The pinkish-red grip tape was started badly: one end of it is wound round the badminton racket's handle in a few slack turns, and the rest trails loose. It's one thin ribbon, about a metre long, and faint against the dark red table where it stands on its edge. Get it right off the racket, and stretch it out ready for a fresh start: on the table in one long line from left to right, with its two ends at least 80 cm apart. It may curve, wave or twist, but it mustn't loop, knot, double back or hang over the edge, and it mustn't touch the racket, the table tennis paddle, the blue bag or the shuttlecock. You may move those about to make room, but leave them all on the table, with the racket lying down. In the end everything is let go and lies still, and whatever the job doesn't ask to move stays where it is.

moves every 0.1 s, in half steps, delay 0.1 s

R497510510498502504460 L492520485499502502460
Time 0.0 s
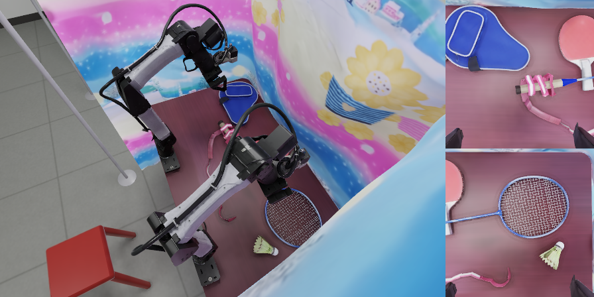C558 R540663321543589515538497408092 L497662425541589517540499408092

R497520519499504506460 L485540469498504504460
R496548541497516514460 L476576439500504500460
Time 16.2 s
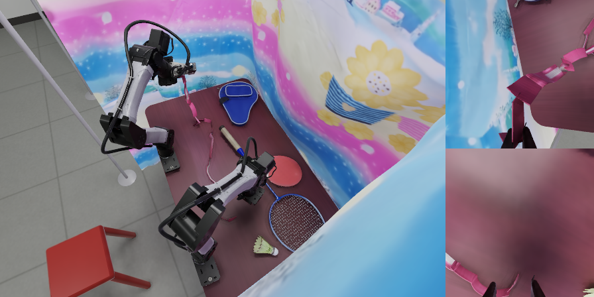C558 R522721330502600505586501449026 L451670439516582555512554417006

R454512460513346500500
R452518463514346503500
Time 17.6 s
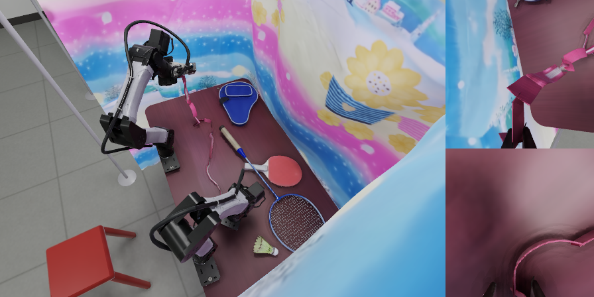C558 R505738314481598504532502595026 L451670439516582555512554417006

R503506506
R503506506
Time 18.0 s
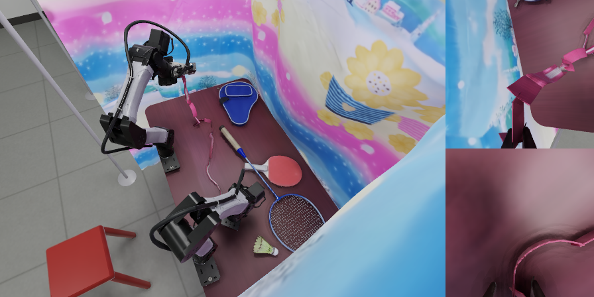C558 R505738314481598505531501595026 L451670439516582555512554417006

R502506505
R503506504
R503506504
R503506504
R503506504
R503506504
R501506503
R501506503
R503504504
R501504503503500499474
R503506504503500499474
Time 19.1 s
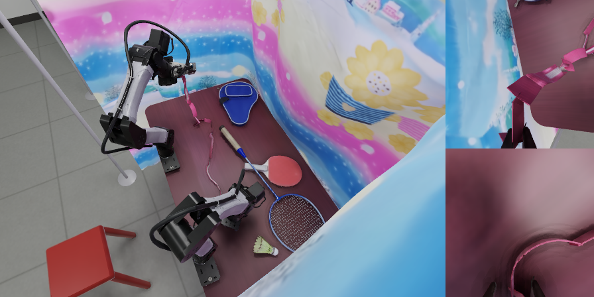C558 R505738315481598506531501595017 L451670439516582555512554417006

R499504497500500500493
R498504499500498500494
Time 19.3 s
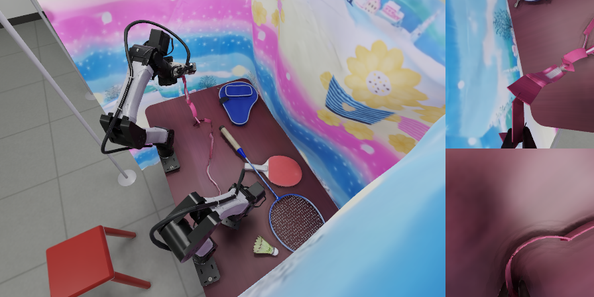C558 R505738315482598506531500595007 L451670439516582555512554417006

R498504499500498500494
R498504499500500500494
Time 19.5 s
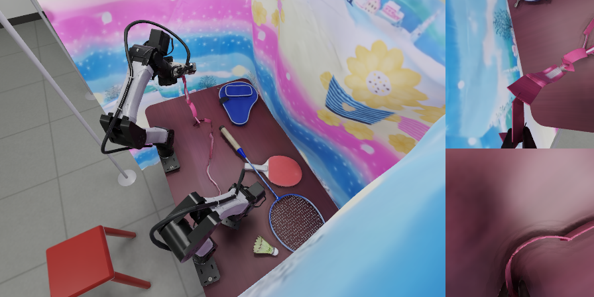C558 R505738315482598506531500595007 L451670439516582555512554417006

R498504499
R498504499
R500502500
R502500501
R509486505505500496494 L497500501
R517472511506500494494 L497498501
R519454510506502492494 L493490505503500504500
R526438511508504489494 L487482511504498505500
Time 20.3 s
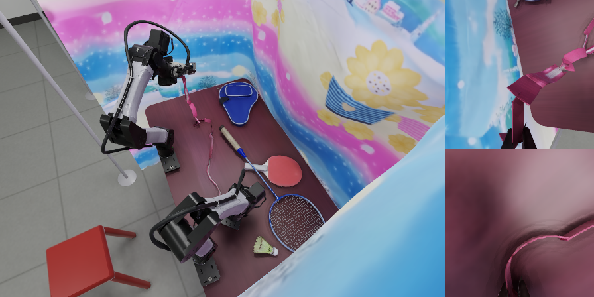C558 R505737314481598505532501595006 L451669439515582555512554417006

R537436490509520487494 L480472517507500508500
R541442465507536488494 L475470518507502513500
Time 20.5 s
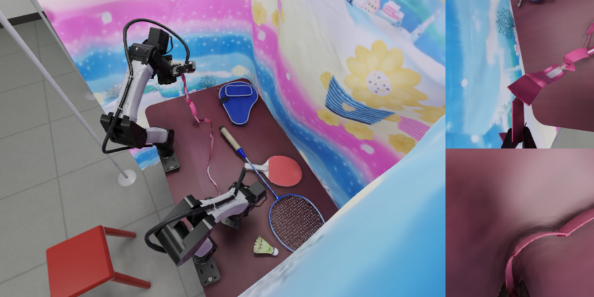C558 R506733314483598507535499594006 L450667440514581557513555418006

R545452436505558487494 L473468517508506515500
R552458423504572484494 L471468516507508517500
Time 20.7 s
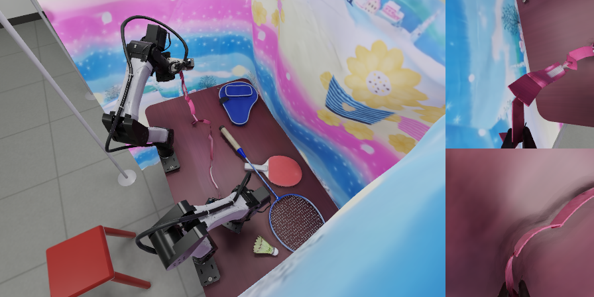C558 R509730308485598510549499587006 L448665441512581558512557419006

R547468407502586483494 L471468516508510520500
R534478398499592484494 L471468516508510520500
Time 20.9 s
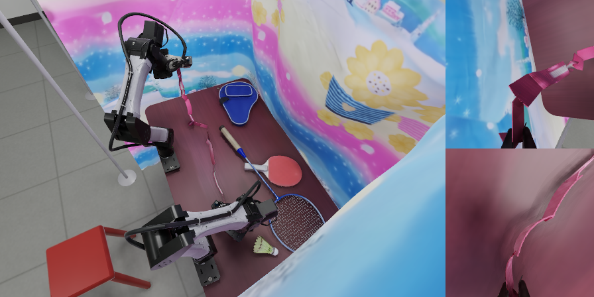C558 R513728303490599514564496577006 L446662442510580559510558419006

R516490389496596486494 L471468516507512522500
R500500385494598490495 L469468515507510522500
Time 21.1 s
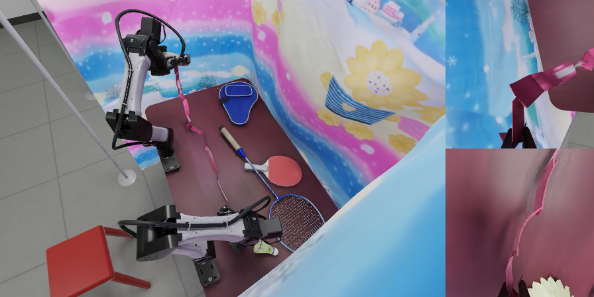C558 R517726294499599516582492556006 L444660444507579560506560420006

R493510390495592493495 L471468516507512522500
R491514398493584492495 L470468514507510522500
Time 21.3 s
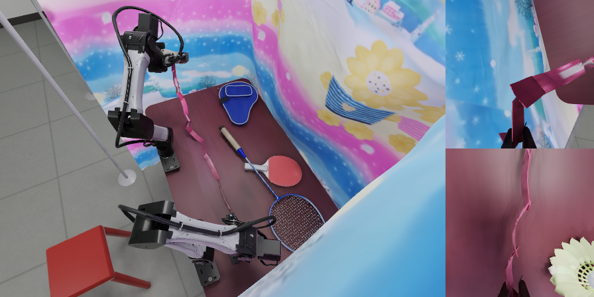C558 R517727284505599514595491530006 L441657445505579562502562421006

R490518413493570492495 L470468514507510522500
R488520424493562492495 L470468514507510522500
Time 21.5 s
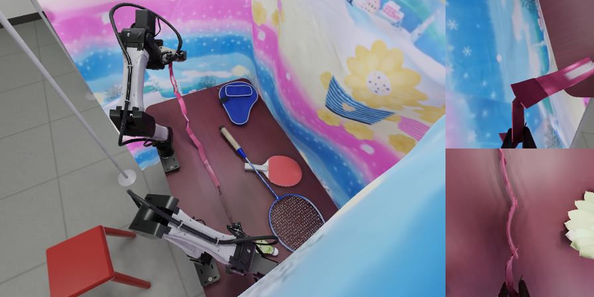C558 R516729275509599511599490507006 L439654446502577563498563423006

R491524441494550494495 L469468515507512522500
R491526452493540496495 L471470516507512522500
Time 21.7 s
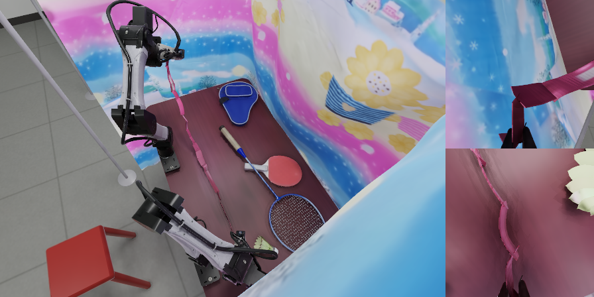C558 R515731269513599507599488490006 L437651448499576565494565424006

R493528471496526500495 L472470515505512521500
R497526480496516500495 L472468515505510521500
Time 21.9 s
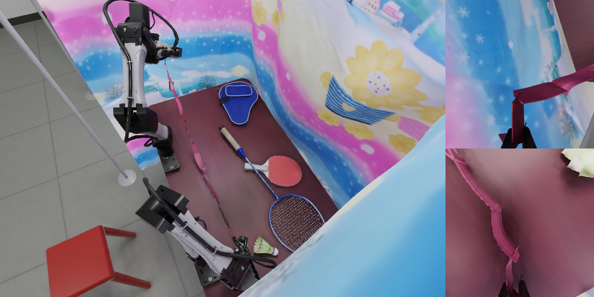C558 R515734265515599505597486481006 L434649449497575566489566425006

R500520487496510498495 L472468515505510521500
R505512487496506495495 L475470514506512519500
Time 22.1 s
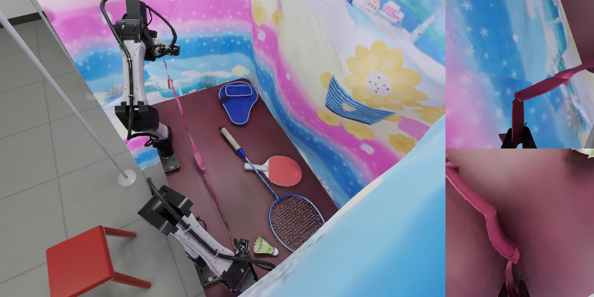C558 R515736264515599504596486478006 L432646450494574567485566427006

R506504489496504495495 L479478509504512518500
R507498490496502495495 L487484507503514515500
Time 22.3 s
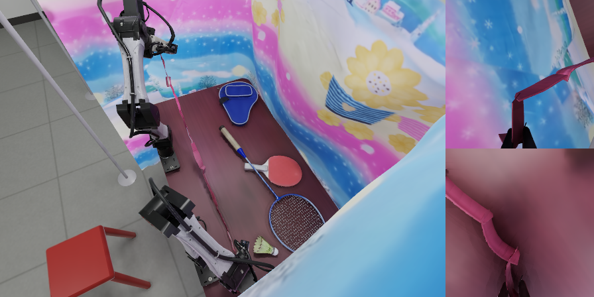C558 R516737263516599503596485477006 L429643451492572569481566428006

R505498491 L498492504501512512500
R504498493 L501496503501510507500
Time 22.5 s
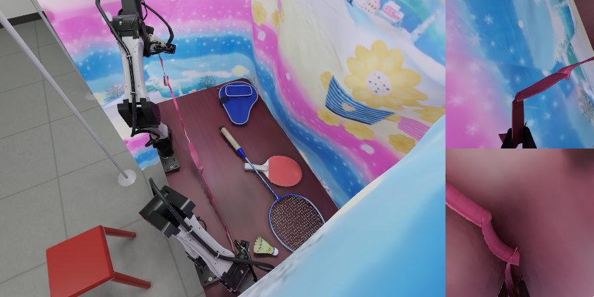C558 R516737263517599502596484477006 L428643452490572569477566428006

R503498495 L504498502500508504500
R502498496 L504498502501506503500
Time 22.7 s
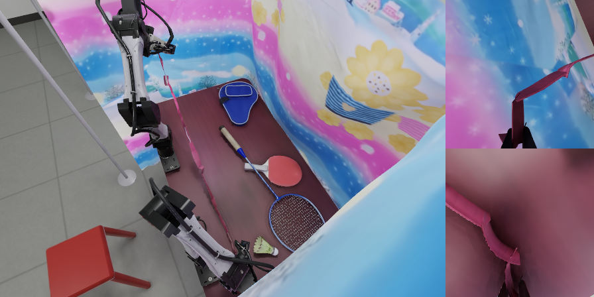C558 R516737263517599502596484477006 L428643452490572569474565428006

R503498495
R502498496
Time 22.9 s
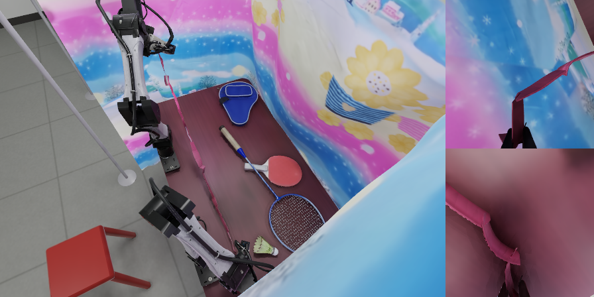C558 R516737262517599502596484477006 L428643453490572568474564428006

R502498496
R500498496
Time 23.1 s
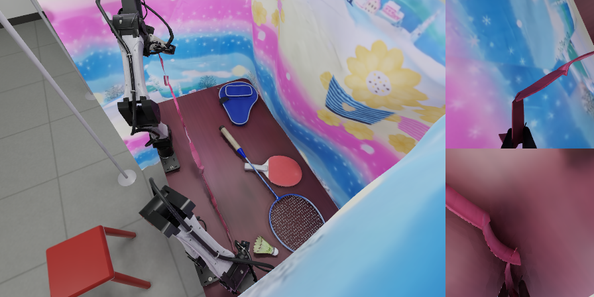C558 R516737262517598502596484476006 L428643453490572568473564428006

R500498496
hold
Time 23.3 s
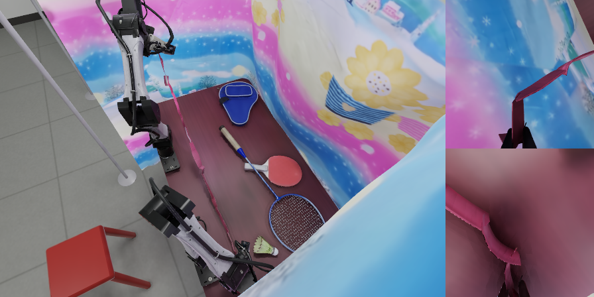C558 R516737262518598501596483476006 L428643453491572568472564429006

hold
hold
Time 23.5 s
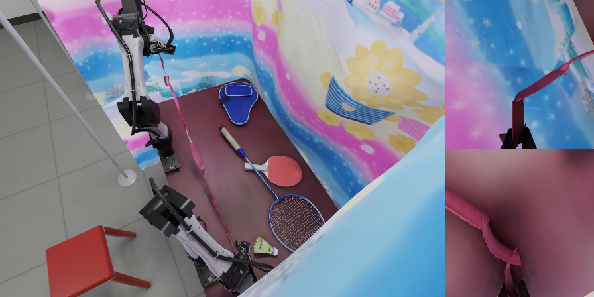C558 R516737262518598501595483476006 L428643453491572569472564429006

hold
hold
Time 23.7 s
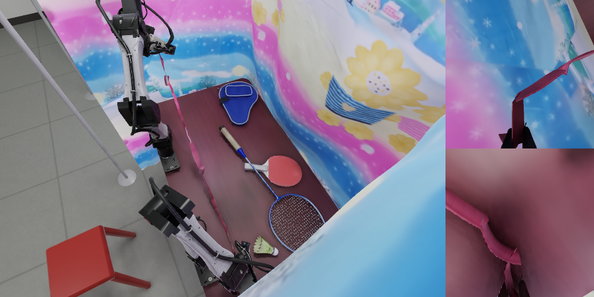C558 R516737262518598501595483476006 L428643453491572569472565429006

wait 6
L500514496496500500500
L503528490492500498500
L507568479480502496500
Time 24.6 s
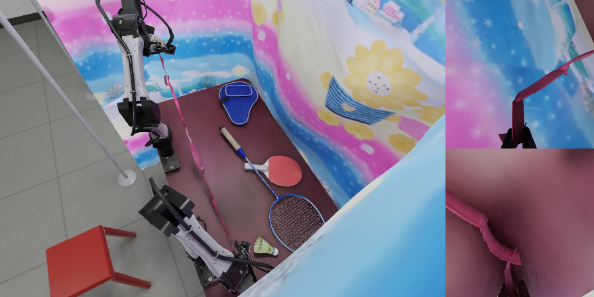C558 R516737262518598501595483476006 L428643452491572569472565429006

L511606470467502494500
L517632464458502494500
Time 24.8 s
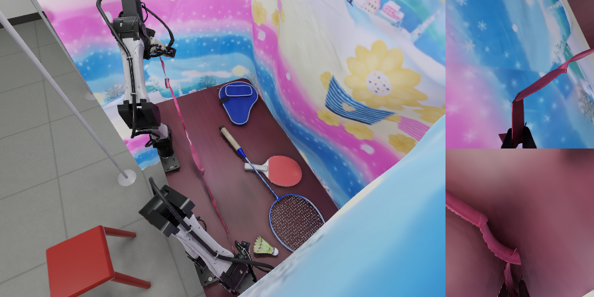C558 R516737262518598501595483476006 L429647450492574566472562427006

L518640457455502492500
L533642459451506494500
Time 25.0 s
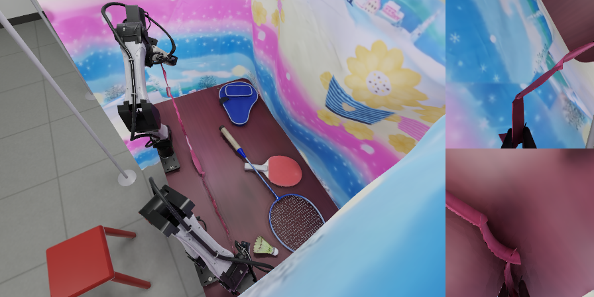C558 R516737262518598501595483476006 L430659447494583556473553419006

L547640462450512496500
L563640470447520501500
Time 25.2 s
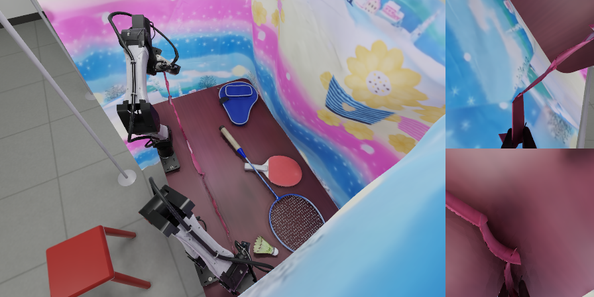C558 R516737262518598501595483476006 L433667445497587549470546416006

L568640475446522508500
L568638479445522514500
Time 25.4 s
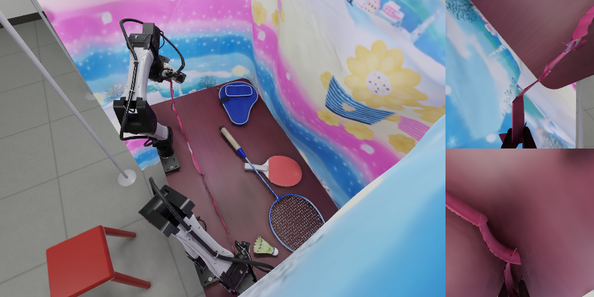C558 R516737262518598501595483476006 L441678442502594535461533414006

L561638483445520518500
L556632489450518521500
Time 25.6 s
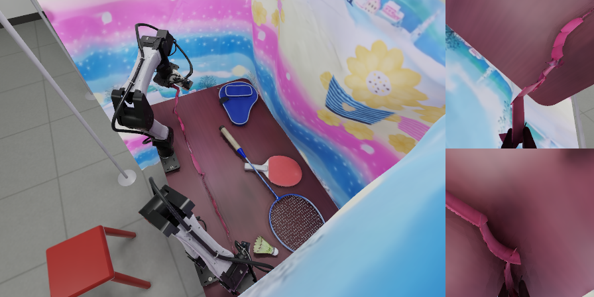C558 R516737262518598501595483476006 L446686442502597524454522414006

L554624492457518522500
L549608515471518521500
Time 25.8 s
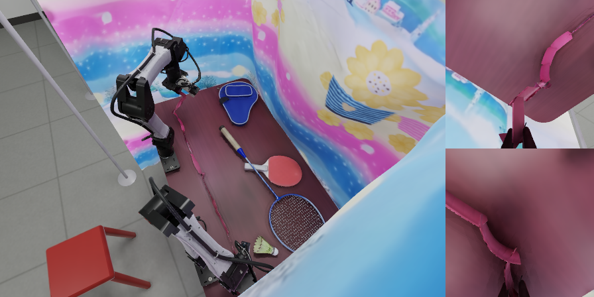C558 R516737262518598501595483476006 L453698443498600509446507416006

L541600533480516521500
L536592555491516522500
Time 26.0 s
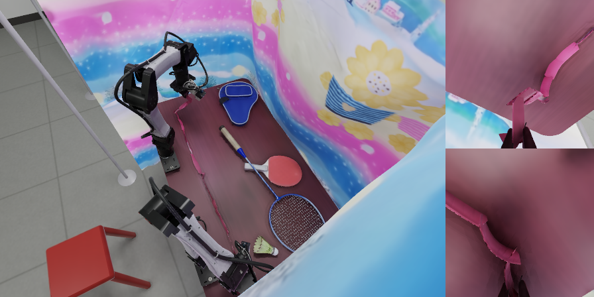C558 R516737262518598501595483476006 L457704446497600505442502418006

L533586570499518524500
L535576589508522523500
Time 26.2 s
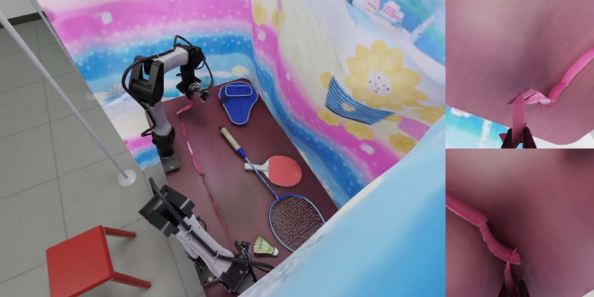C558 R516737262518598501595483476006 L461712452493600503439498421006

L535566600513526523500
L534562595513528523500
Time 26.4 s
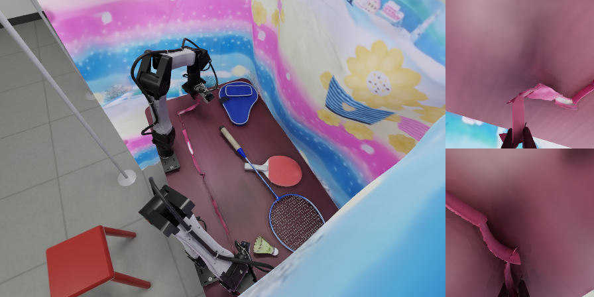C558 R516737262518598501595483476006 L465719460490599507436499424006

L531560587513526523500
L528552567510522519500
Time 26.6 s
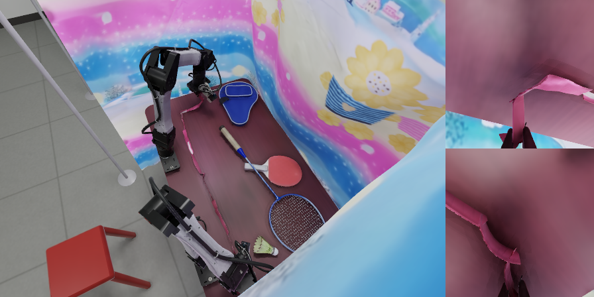C558 R516737262518598501595483476006 L470725470487598513430500429006

L524546553507518517500
L523538537502512513500
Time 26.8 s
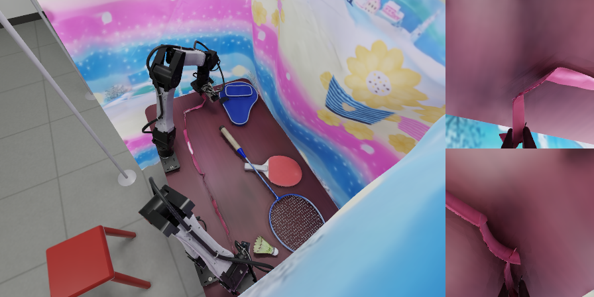C558 R516737262518598501595483476006 L471728474485598516428500431006

L525534529499508506500
L524532515495506502500
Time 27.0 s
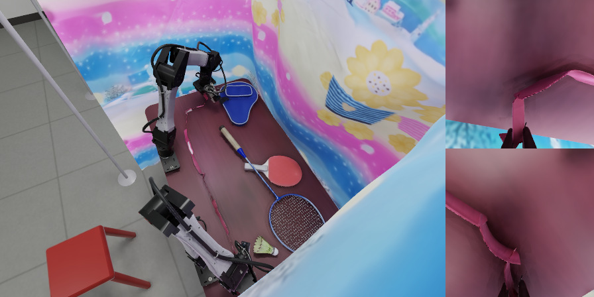C558 R516737262518598501595483476006 L474731478485597517426500432006

L522534505491504500500
L520532497489504499500
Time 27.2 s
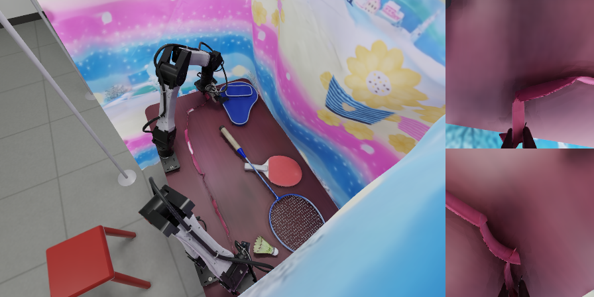C558 R516737262518598501595483476006 L475733480485597517426500433006

L520528492488504496500
L517522489490504497500
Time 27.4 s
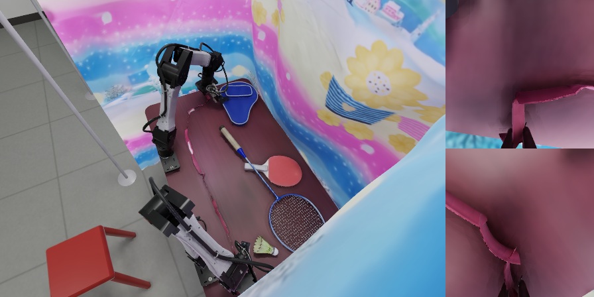C558 R516737262518598501595483476006 L476734480486598515426500433006

L516520488490504497500
L511518488492504498500
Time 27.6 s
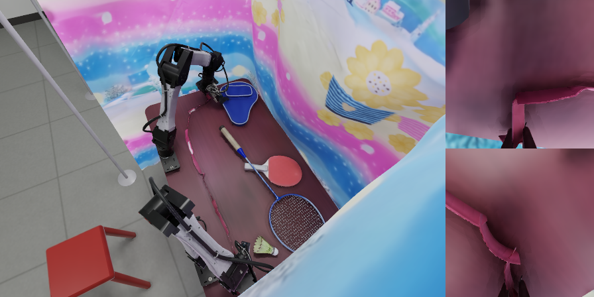C558 R516737262518598501595483476006 L477734480487598515426500433006

L508518489493504501500
L508518489493504501500
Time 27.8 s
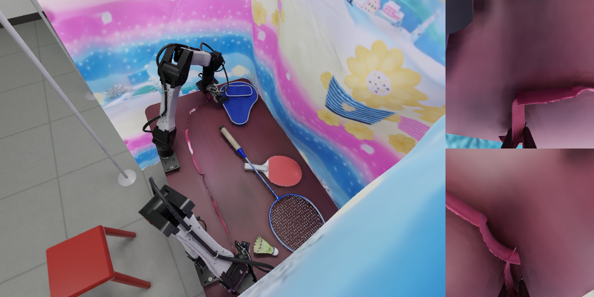C558 R516737262518598501595483476006 L477734480487598515426500433006

L508518489493504501500
L507516490495504502500
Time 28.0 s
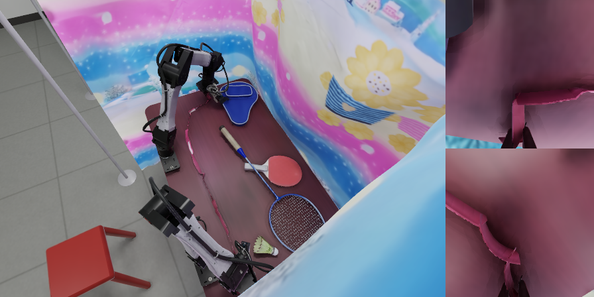C558 R516737262518598501595483476006 L477735480487598514426500433006

L506514489495504502500
L503512490
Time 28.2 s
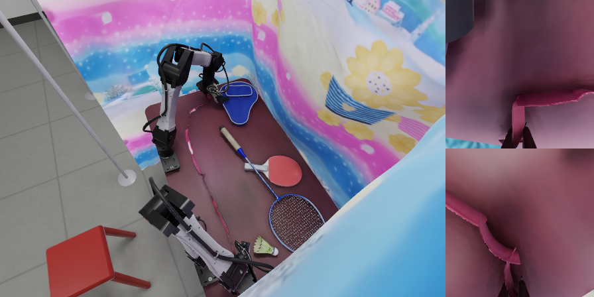C558 R516737262518598501595483476006 L477735480487598514425500433006

L503508490
L502506492
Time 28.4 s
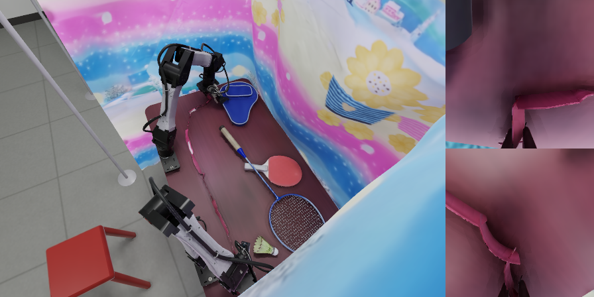C558 R516737262518598501595483476006 L478736480487598514425499434006

L501506494
L502504496
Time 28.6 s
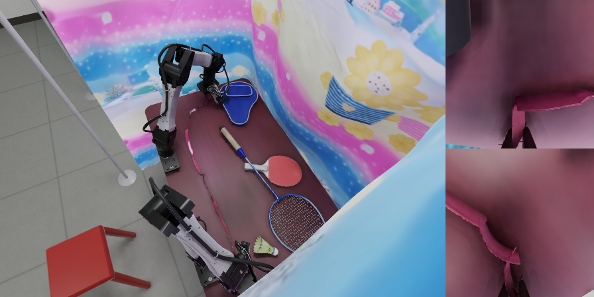C558 R516737262518598501595483476006 L478736480487598513425499434006

L500502496
L500502496
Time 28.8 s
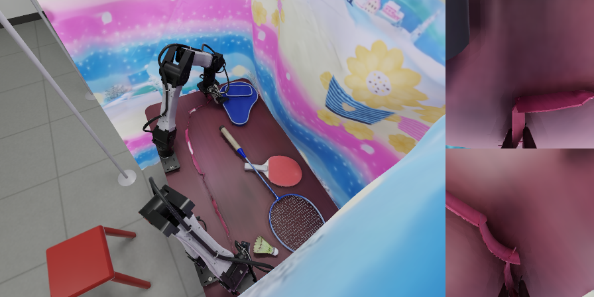C558 R516737262518598501595483476006 L478736479487598513425499434006

hold
hold
hold
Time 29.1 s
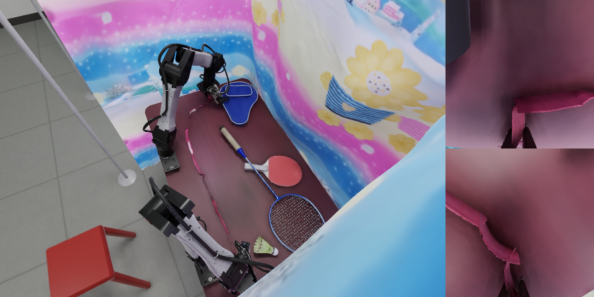C558 R516737262518598501595483476006 L478736479487598513424499434006

hold
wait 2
R502500501500500500517 L496500500500498500516
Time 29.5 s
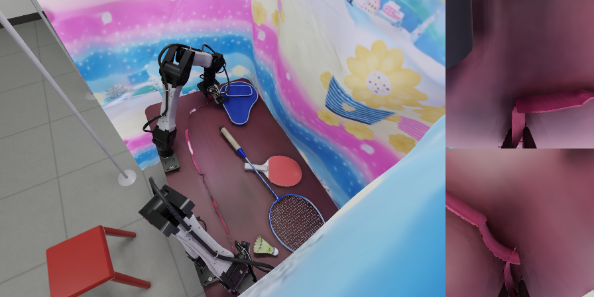C558 R516737262518598501595483476006 L478736479488598513424499435006

R502500501500500500517 L496500498500498500516
R500500500500500500512 L495498502501498503509
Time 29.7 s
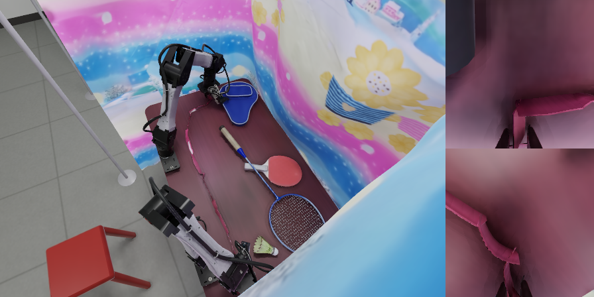C558 R516737262518598501595483476015 L479737479489599512424499435017

L491496504
L491496504
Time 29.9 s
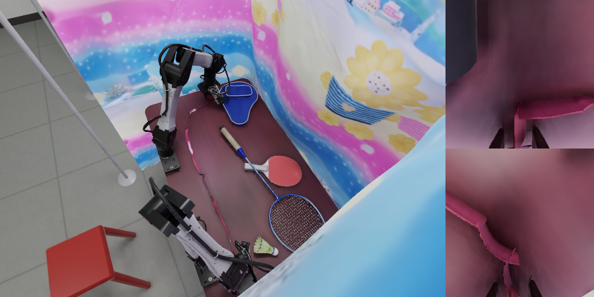C558 R516737262518598501595483476022 L479737479489599511424499435021

L491498504
R502498501 L491496504
L493494505
R509484496497500496500 L496484507504498500500
